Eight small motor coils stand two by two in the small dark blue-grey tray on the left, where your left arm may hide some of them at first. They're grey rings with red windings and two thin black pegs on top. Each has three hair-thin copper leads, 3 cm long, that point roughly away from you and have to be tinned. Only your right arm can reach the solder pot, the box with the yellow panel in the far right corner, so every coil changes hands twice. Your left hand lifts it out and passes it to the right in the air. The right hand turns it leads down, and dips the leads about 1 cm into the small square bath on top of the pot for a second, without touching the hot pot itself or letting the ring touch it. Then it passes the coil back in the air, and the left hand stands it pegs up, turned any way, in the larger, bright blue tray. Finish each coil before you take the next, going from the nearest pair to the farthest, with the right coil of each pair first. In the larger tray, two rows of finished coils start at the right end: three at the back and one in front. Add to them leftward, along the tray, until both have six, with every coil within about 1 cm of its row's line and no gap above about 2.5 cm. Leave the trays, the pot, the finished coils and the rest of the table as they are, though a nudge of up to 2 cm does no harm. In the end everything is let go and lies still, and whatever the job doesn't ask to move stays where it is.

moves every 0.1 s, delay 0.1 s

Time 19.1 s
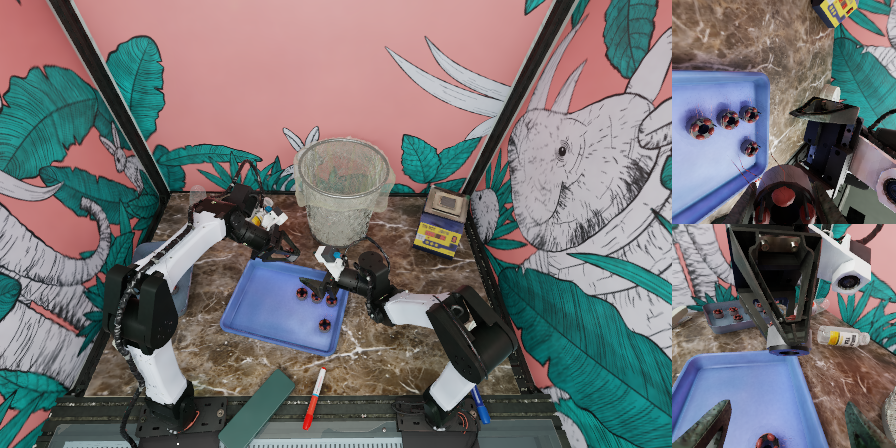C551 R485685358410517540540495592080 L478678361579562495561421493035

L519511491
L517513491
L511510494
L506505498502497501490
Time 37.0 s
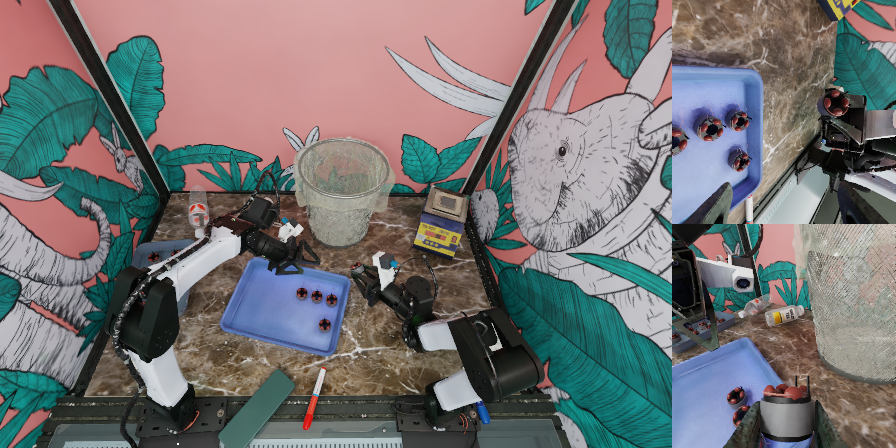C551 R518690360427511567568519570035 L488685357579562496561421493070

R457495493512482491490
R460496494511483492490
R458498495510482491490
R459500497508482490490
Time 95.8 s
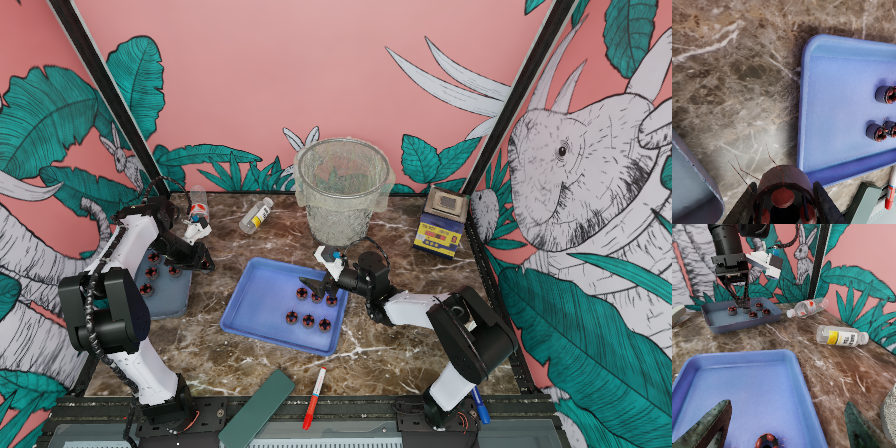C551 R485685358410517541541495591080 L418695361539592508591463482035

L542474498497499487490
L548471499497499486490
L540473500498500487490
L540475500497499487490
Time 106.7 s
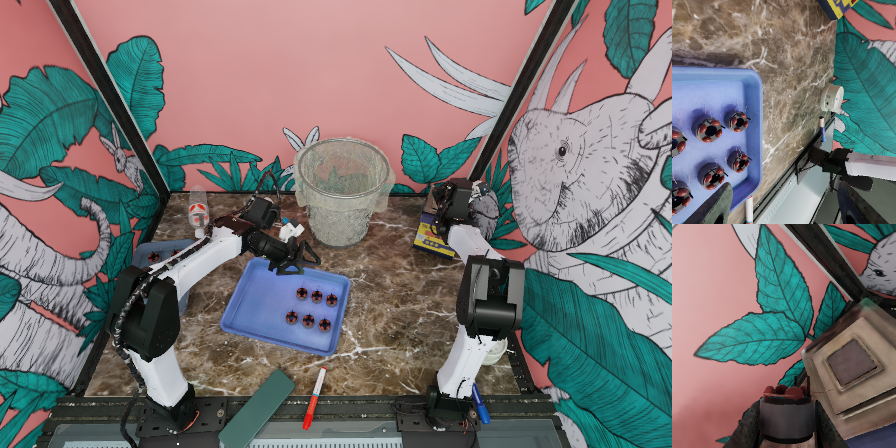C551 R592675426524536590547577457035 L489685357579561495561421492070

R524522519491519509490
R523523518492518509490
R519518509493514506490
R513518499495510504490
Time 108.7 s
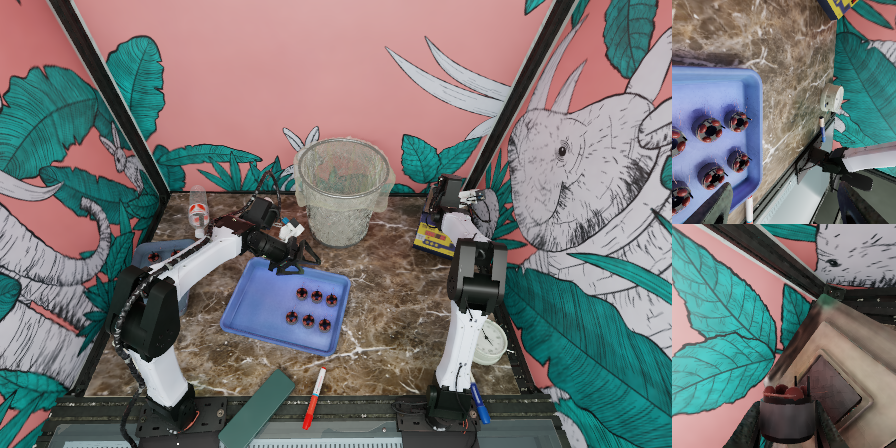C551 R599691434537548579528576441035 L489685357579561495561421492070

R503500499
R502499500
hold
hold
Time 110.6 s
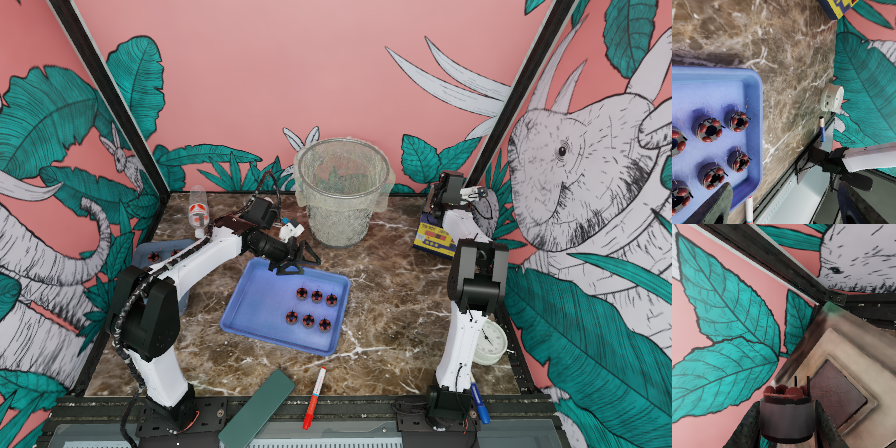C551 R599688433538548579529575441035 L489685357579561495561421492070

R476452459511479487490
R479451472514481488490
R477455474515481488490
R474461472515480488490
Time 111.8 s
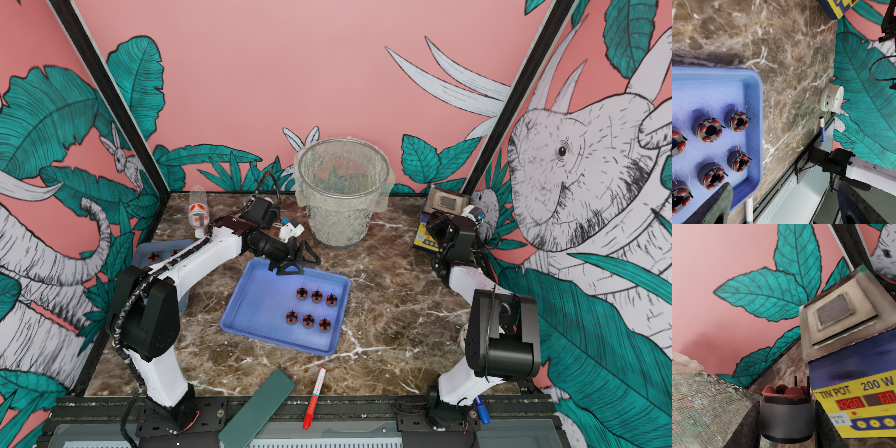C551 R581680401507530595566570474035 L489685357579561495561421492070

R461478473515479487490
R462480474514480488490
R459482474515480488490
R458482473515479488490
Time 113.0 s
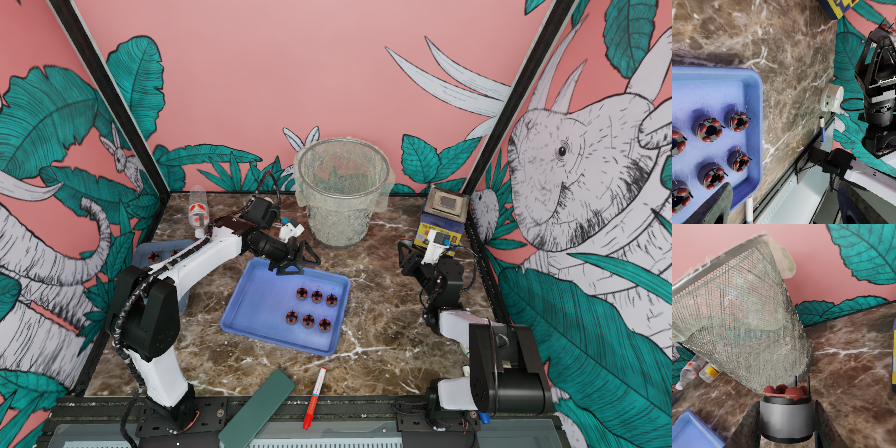C551 R551684377463514592583550526035 L489685357579561495561421492070

R457491474515480489490
R460492475514482489490
R460496476513481489490
R459499476513481489490
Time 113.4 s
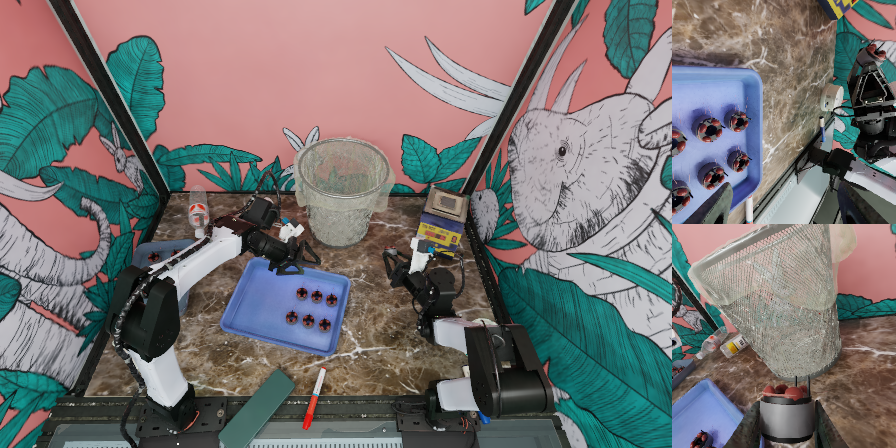C551 R540685371449510586581540543035 L489685357579561495561421492070

R461501478511482490490
R459505477511482490490
R458505478511481489490
R462505479510483490490
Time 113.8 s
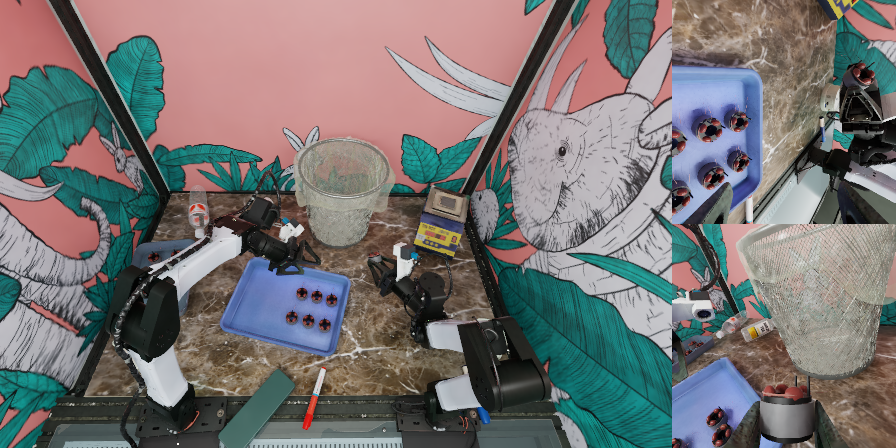C551 R529687366437509577575529559035 L489685357579561495561421492070

R461505479510482490490
R459504480511482490490
R461504483510483491490
R459501485511482491490
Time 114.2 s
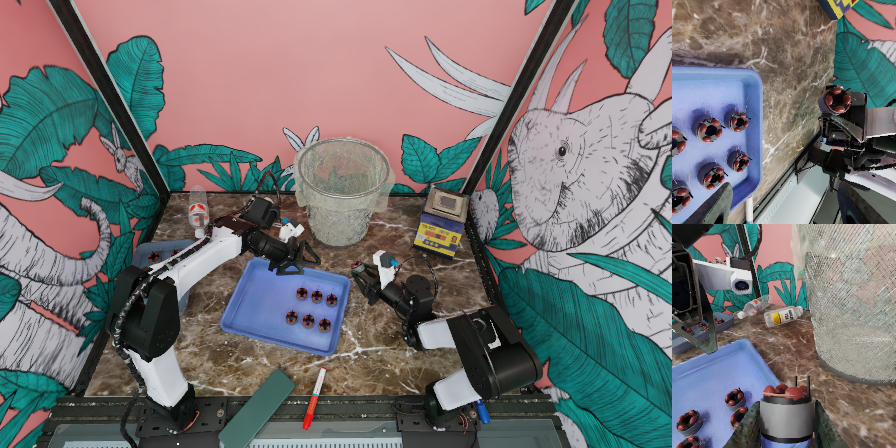C551 R517691360426512566567519572035 L489685357579561495561421492070

R457496489513481491490
R459494490512483492490
R457496491511482491490
R458498492508482490490
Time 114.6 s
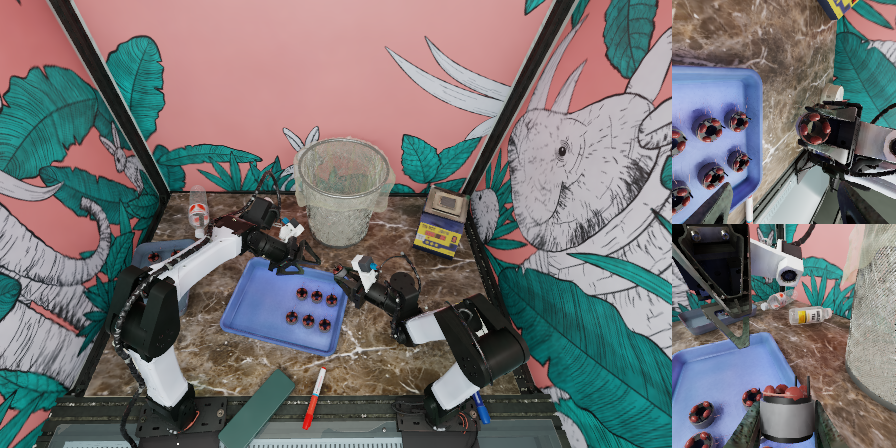C551 R505692357417512555556506583035 L489685357579561495561421492070

R460501493507483490490
R465496496504487492490
R469493499501491494490
R474490501499494496490
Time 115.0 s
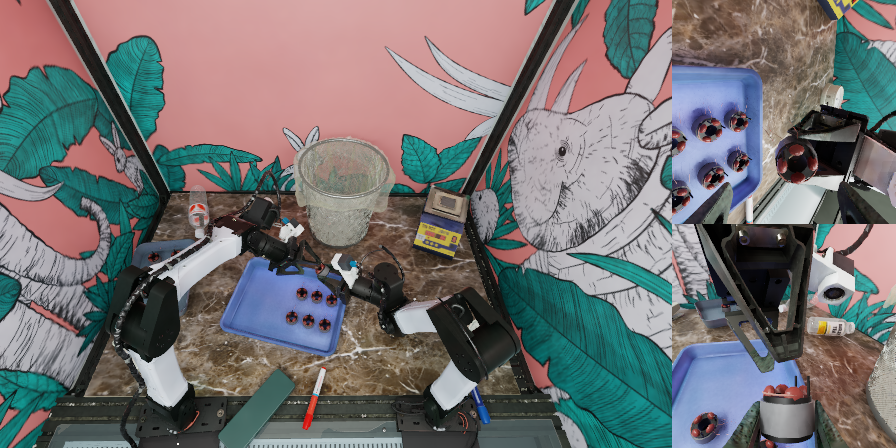C551 R493689357412514545544495589035 L489685357579561495561421492070

R478489503499497498490
R485495501498498498490
R488498501498499498490
R492500500498499498490
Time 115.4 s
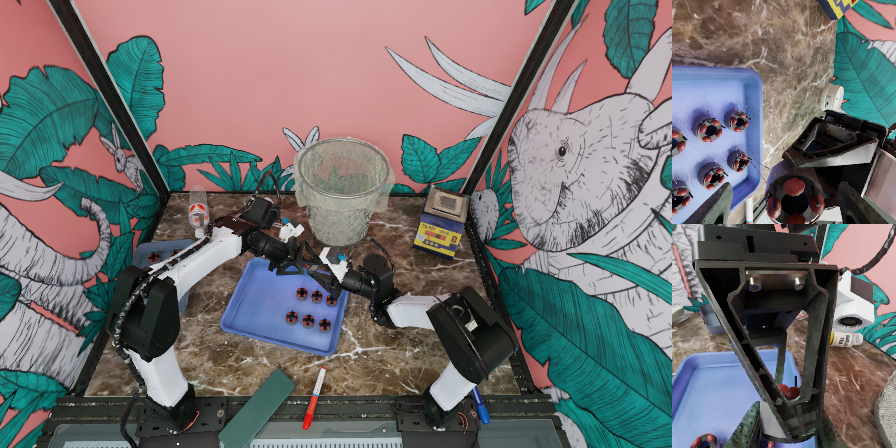C551 R488685358411515542542494591035 L489685357579561495561421492070

R494500499
R496499498
R496499497
R495498497
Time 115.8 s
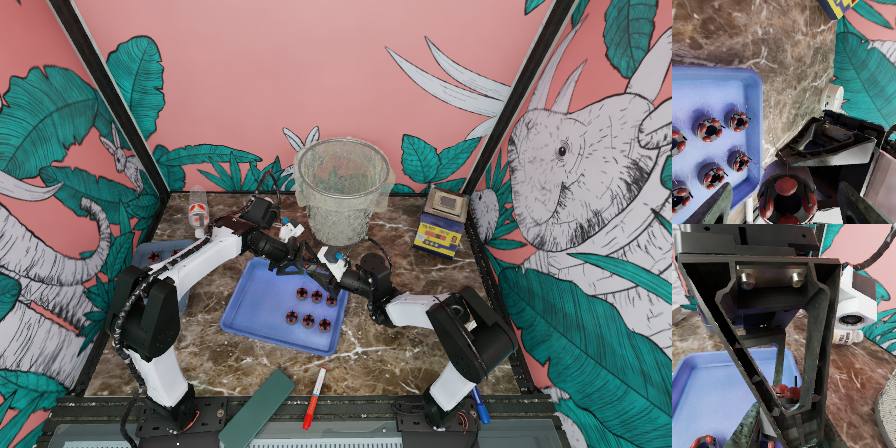C551 R487686359411517543543495590035 L489685357579561495561421492070

R495497497
R496497498
R498497499
R499498499
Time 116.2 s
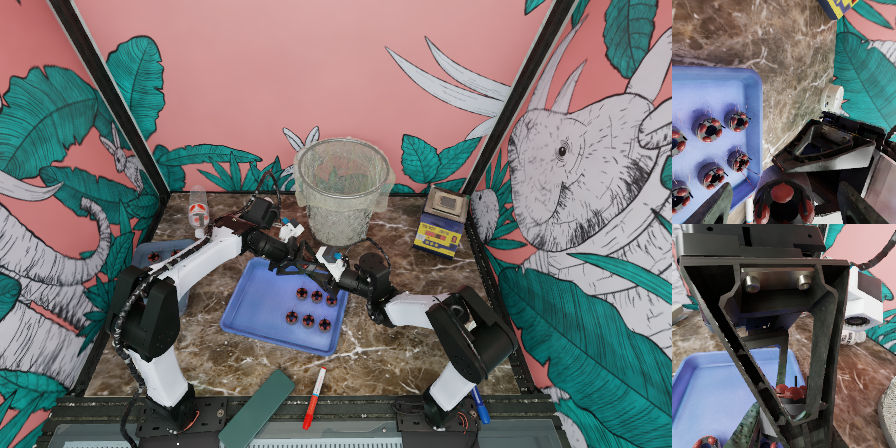C551 R486686359411517542542495591035 L489685357579561495561421492070

R499498498
R499498498
R499497498
R499497498
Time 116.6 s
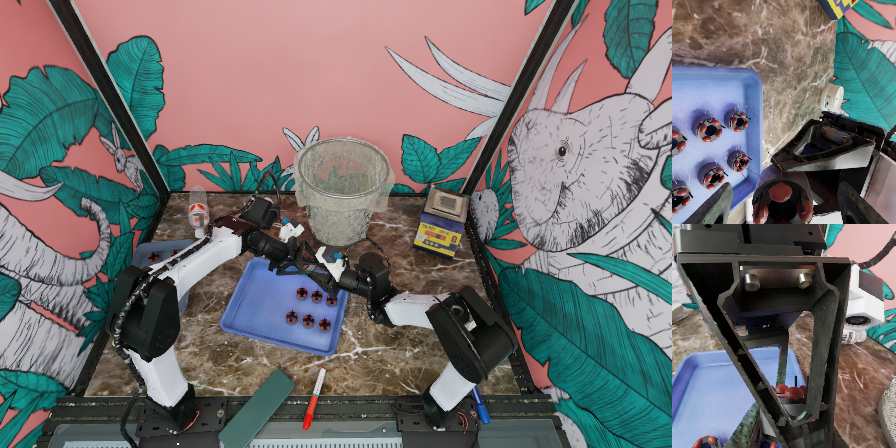C551 R486686359411518542542495591035 L489685357579561495561421492070

R500497499
R500497499
R500498500
R500498500
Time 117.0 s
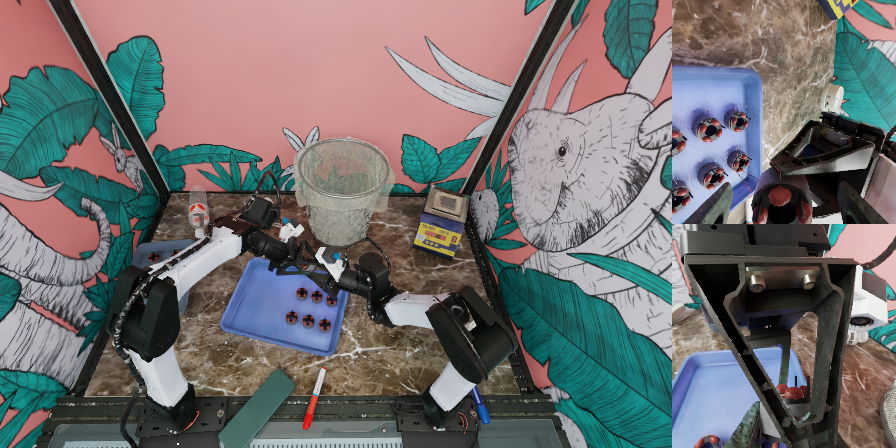C551 R486686358411518541541495591035 L489685357579561495561421492070

R500498500
R500498500 L500500500500500500460
R500498500 L500500500500500500460
R500498500 L500500500500500501471
L500499500500500500487
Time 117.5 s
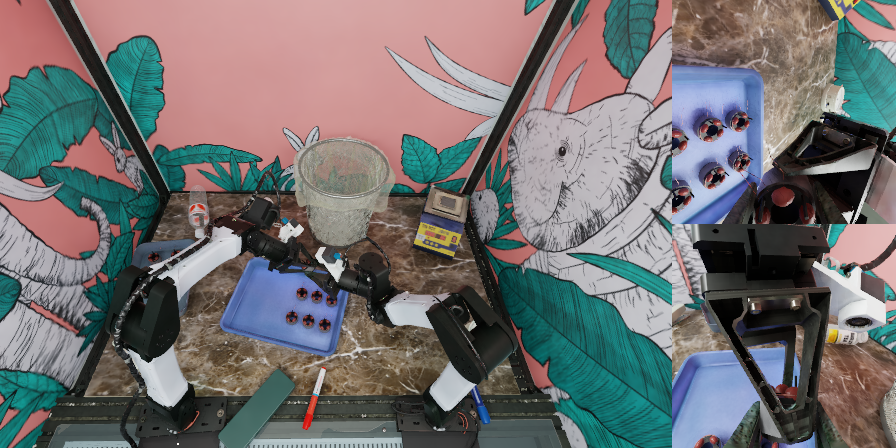C551 R486686358411518541541495591035 L489685357579562495561421493035

L500500500500500500488
L500499500500500500488
R500498500500500500520
R500498500500500500520
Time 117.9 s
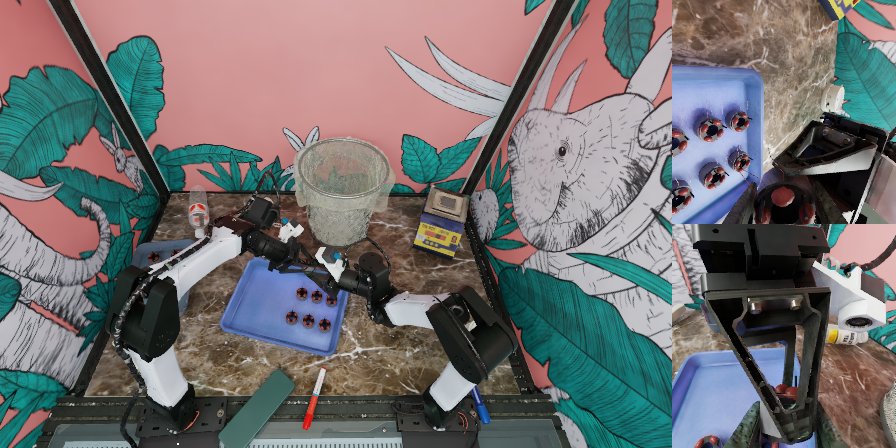C551 R486686358411518541541495591037 L489685357578562495561421493035

R501499500500500500515
R501503500
R501505500 L500499502
R501505500 L500499502
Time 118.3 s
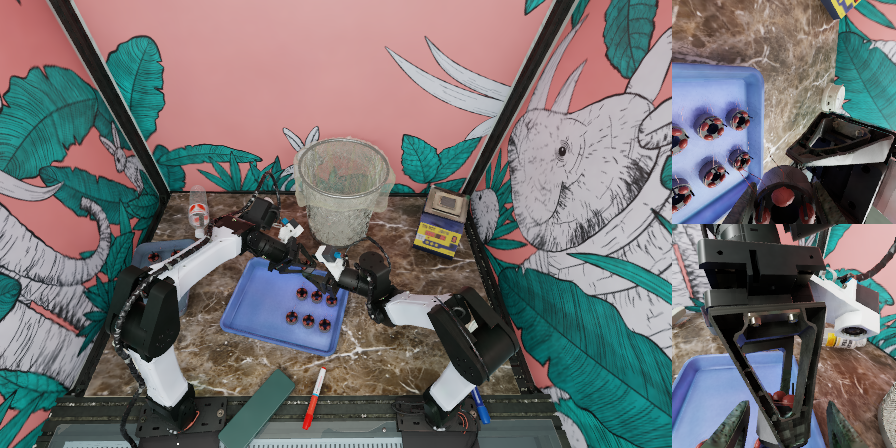C551 R485684358410516541541494591053 L488686357578562495562422493035

R505509498499500499527 L498497503
R510512496499500499527 L496495503
R515516494499500499514 L493492504
R518520492 L491489506
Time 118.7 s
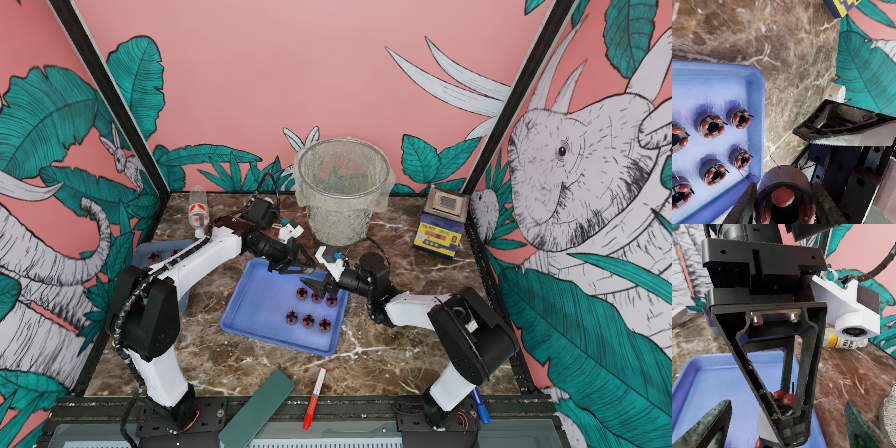C551 R486685358410516541540494591080 L488686356578562494562422494035

R530513496499504500500 L485493507507505504490
R539504498500507500500 L481499506511511509490
R545492502501510501500 L479511504514515513490
R544483504501510501500 L477524503515517517490
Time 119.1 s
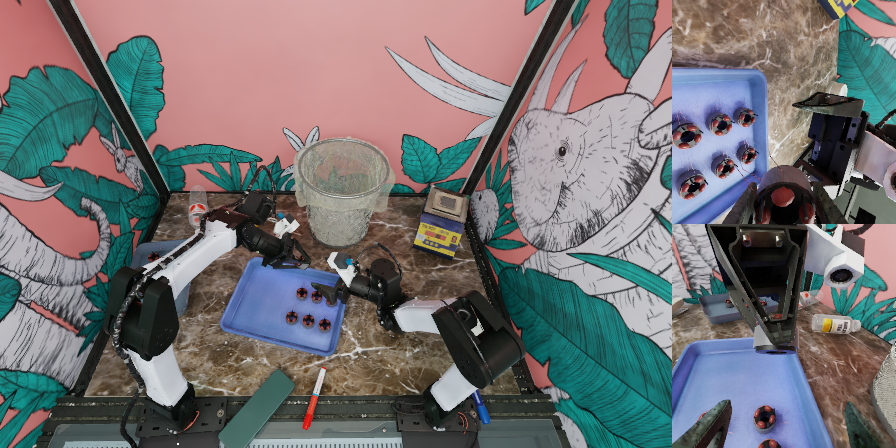C551 R495688357412517545544495589080 L484682358576565496564424486035

R529492503499507500500 L481530501509512515490
R516507499495503498500 L482534501510513516490
R506520497493501497500 L482533504512514516490
R504522496492500497500 L481536504515516518490
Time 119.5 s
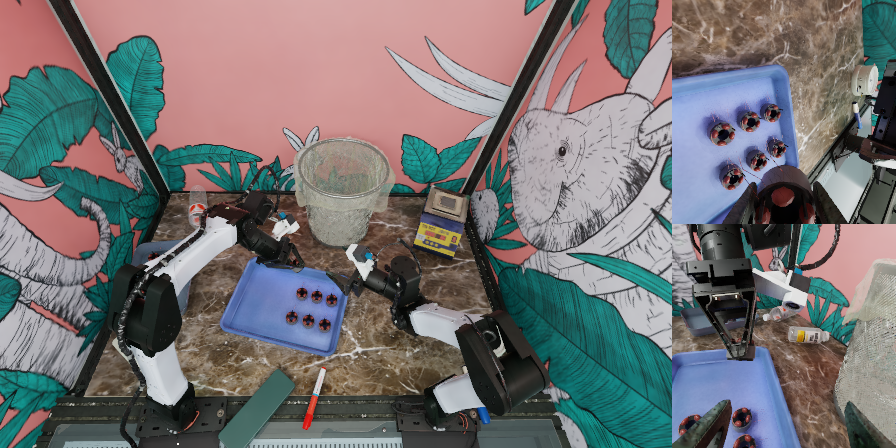C551 R503679359415511552551491585080 L480686358567574494569435469035

R504520497493501497500 L481540504515517520490
R504519497494501497500 L482543503515518521490
R503516497495500498500 L483546501514518522490
R502510499497501498500 L485548500515519522490
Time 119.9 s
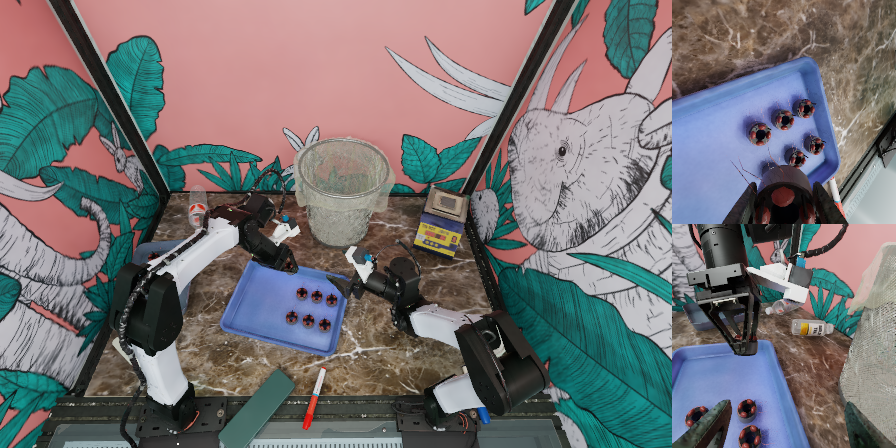C551 R504683358415515551551494586080 L475693359554584498572452450035

R501505500 L486547502516519522490
R501503501 L487545504517518521490
R501502501 L488543507517518521490
L490542508518518521490
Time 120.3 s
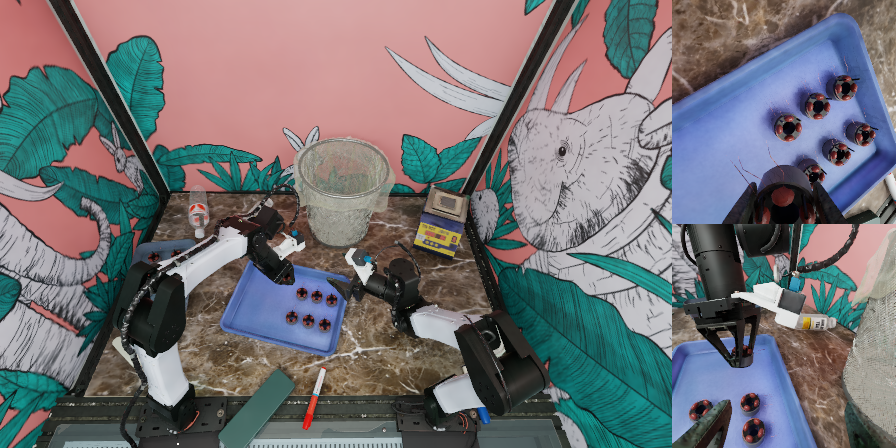C551 R504684358416517551551495586080 L471704357538593502569473433035

L491540509518518521490
L492539508514513516490
L493536508509508512490
L494532509505504508490
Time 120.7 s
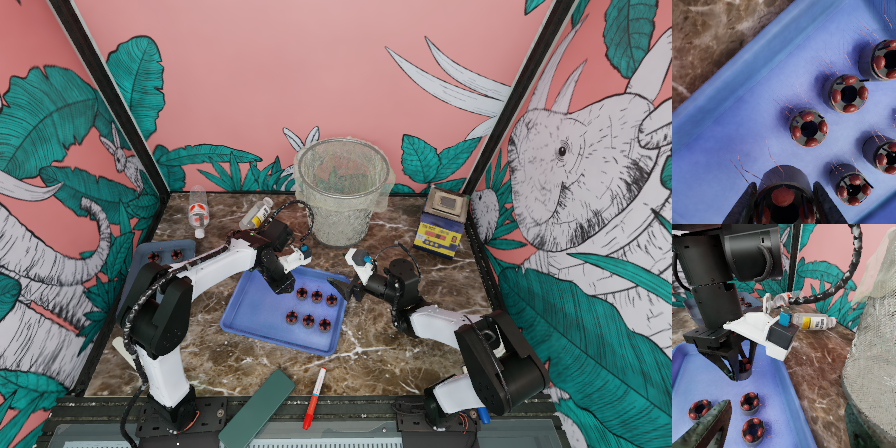C551 R504685358416517551551495586080 L470713357525596510560493420035

L496528508503502506490
L496526505502502505490
L496522502501501504490
L496521501501501504490
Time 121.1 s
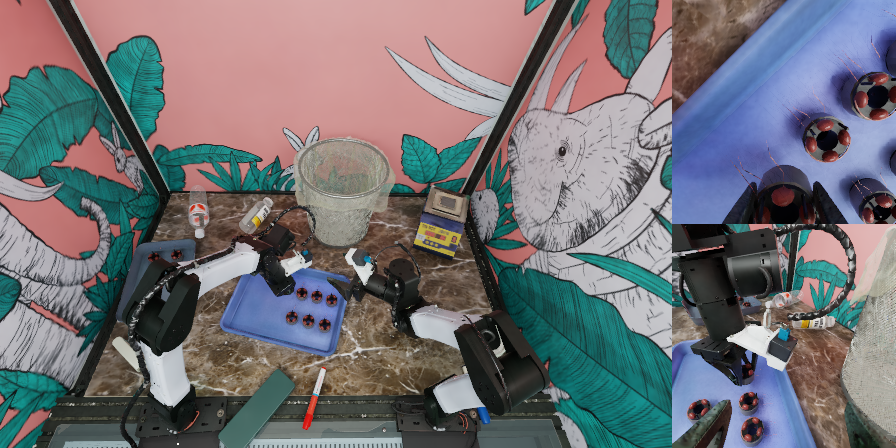C551 R504685358416518552551495586080 L470718359523597512558496419035

L496521501501501504490
L496523501500501504490
L495524500500501505490
L495521500500501505490
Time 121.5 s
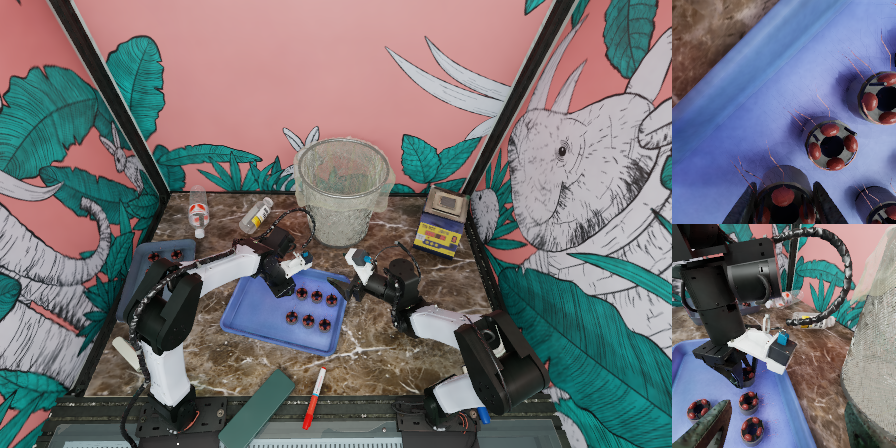C551 R504685358416518552552495586080 L470720359523596513558497419035

L495517500500501505490
L496515500500501504490
L496514500500501504490
L495514499499501505490
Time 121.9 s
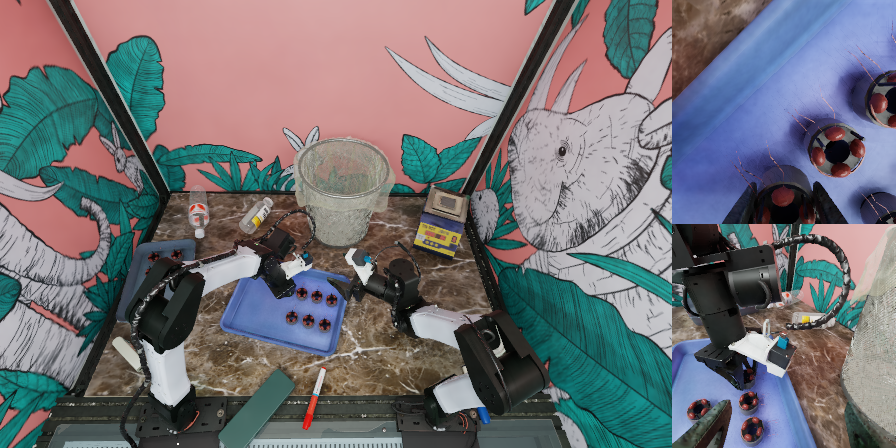C551 R504685358416518552552495586080 L470721359523596513558497419035

L495515499499501505490
L495513498499501504490
L497508499
L499502499
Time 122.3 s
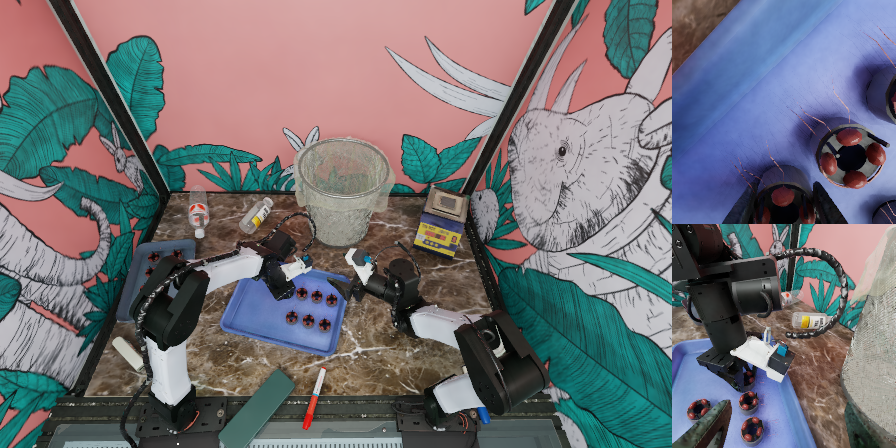C551 R504685358416518552552495586080 L469725359520597512558498418035

hold
hold
hold
hold
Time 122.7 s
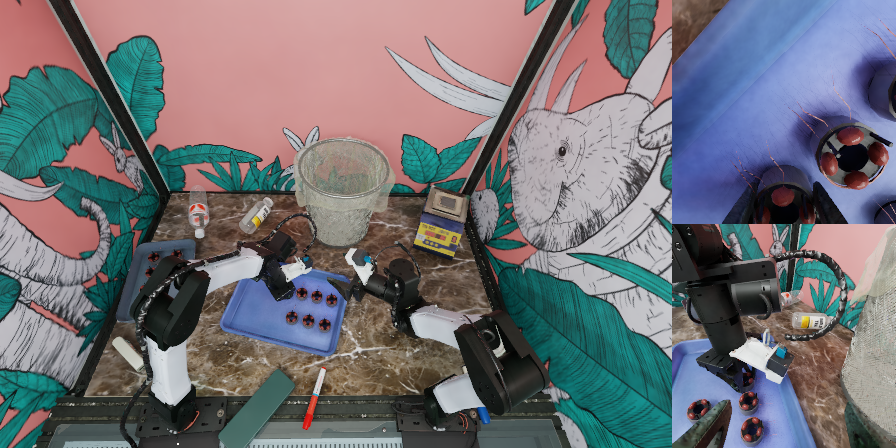C551 R504685358416517552552495586080 L469725359520597512557499418035

L500500500500500500514
L500500500500500500512
L500500500500500500509
hold
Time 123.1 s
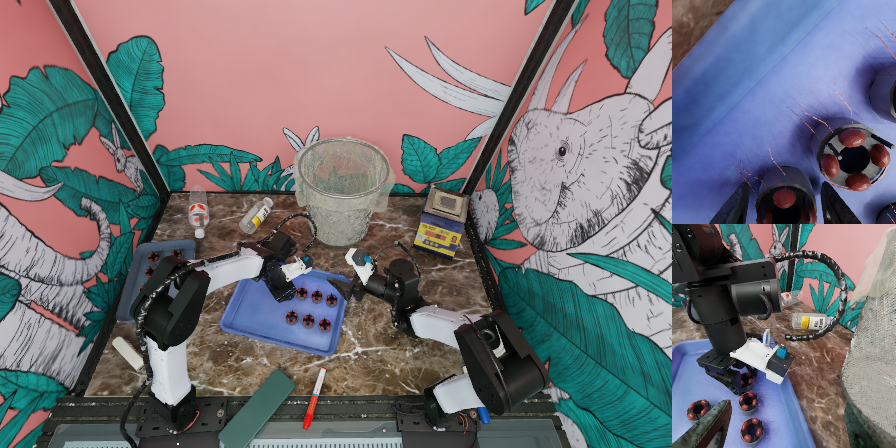C551 R504685358416517552552495586080 L469725359520597513557499418047

hold
hold
L499485499
L499470499
L500461500
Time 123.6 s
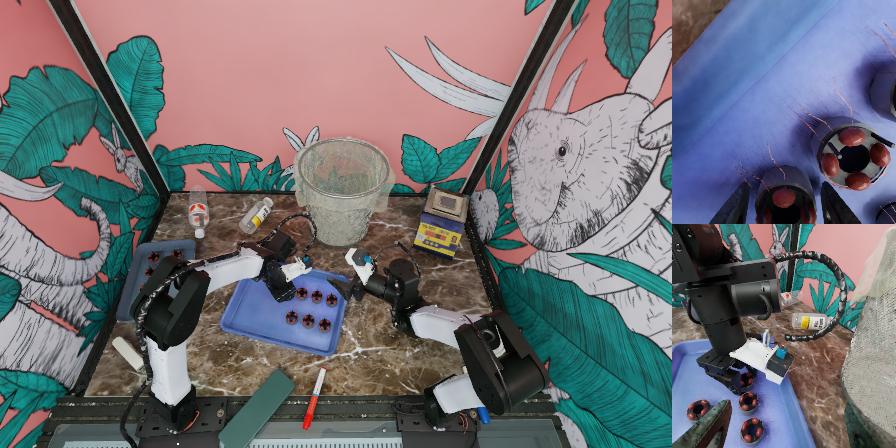C551 R504685358416517552552495586080 L469725359520597513557499418047

L488457503501498499507
L473461502502497499507
L460467500500496500505
L465476500500497500500
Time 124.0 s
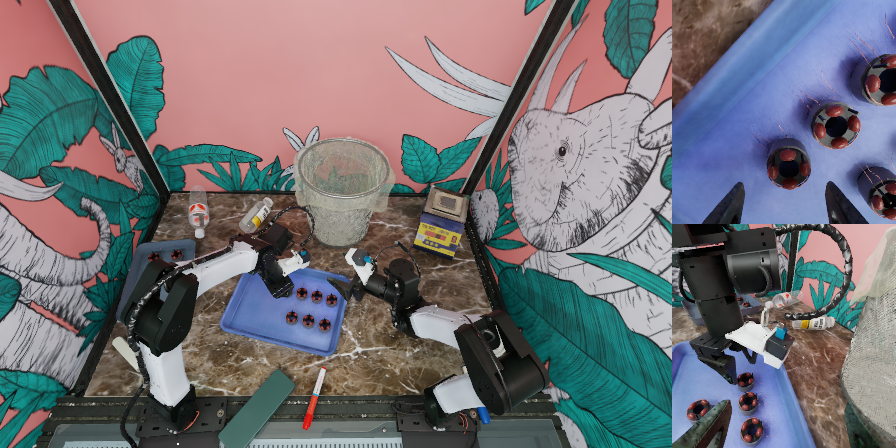C551 R504685358416517552552495586080 L465716359519597513558499419053

L464485497498497500500
L463490494497497501500
L457489494497495500500
L464488496498495499500
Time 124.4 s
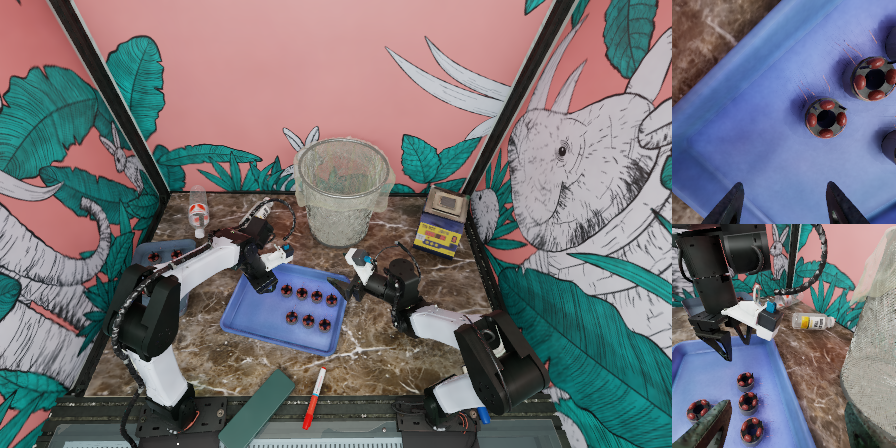C551 R504685358416517552552495586080 L453713360516598512562499422054

L465487496499496499500
L465489495499496499500
L459490495498496499500
L465490495498496499500
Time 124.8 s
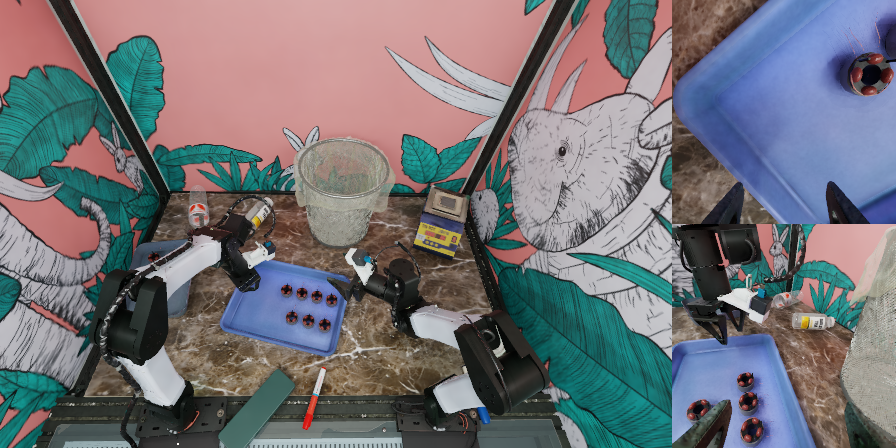C551 R504685358416517552552495586080 L441711360514598512567500426054

L466490496499496499500
L466491495498496499500
L460491494498496499500
L467492495499496498500
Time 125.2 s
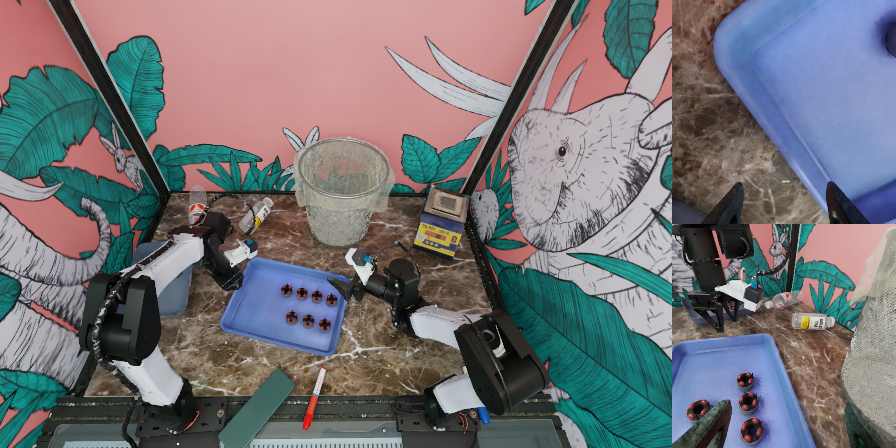C551 R504685358416517552552495586080 L429711360512599511571499430054

R494501500501497500500 L468491495499497498500
R487502500502495500500 L467491495499497498500
R482502500503493500500 L461491495499496499500
R483496500504494501500 L467491497500496499500
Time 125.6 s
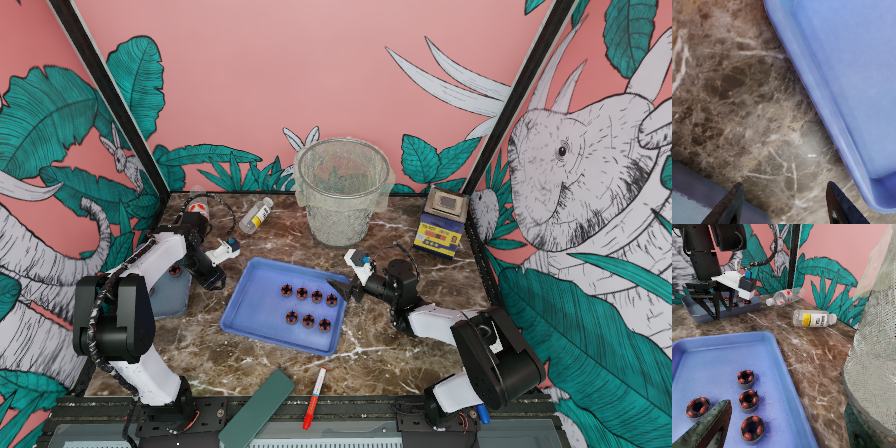C551 R503688358416519550551496586080 L416711359510599509575498434054

R480489500506493501500 L468491499500496499500
R479486502507492502500 L466491501500496499500
R476489502507491501500 L459491502499495499500
R480491501506492501500 L466493502499496499500
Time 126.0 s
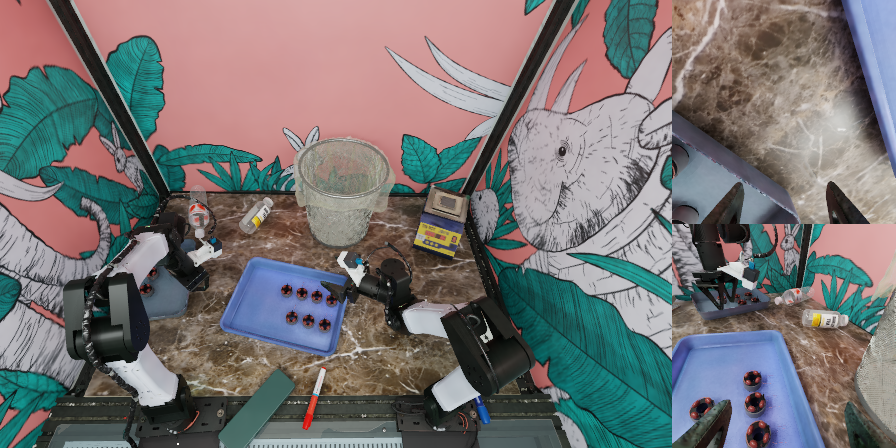C551 R499689358413519546546494589080 L405710358509599510579499439054

R480490500506492501500 L467497500498497499500
R479488500507492501500 L466498499498497499500
R476487501507491501500 L459498500498495500500
R480488501506493501500 L465497500499495500500
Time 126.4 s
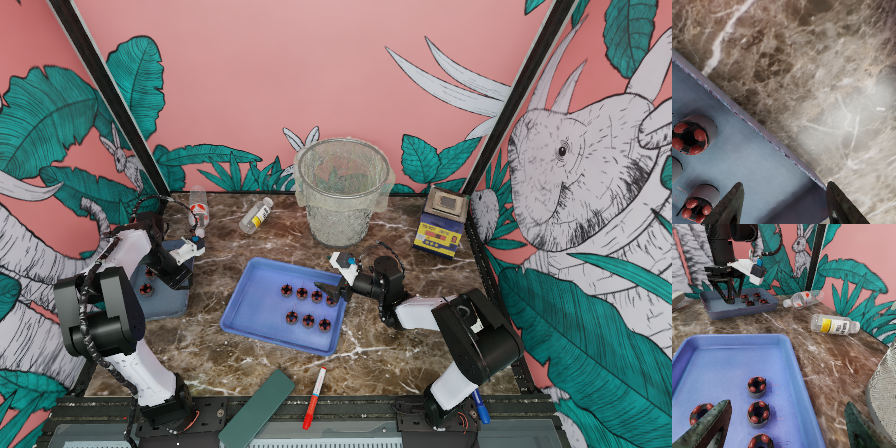C551 R494690358410518540540492591080 L393710358508599509582498443054

R480487501505493501500 L465498499498496500500
R480486501505492501500 L464498499498496500500
R478484501505491501500 L459499500498495501500
R482487501504492501500 L463499498498495501500
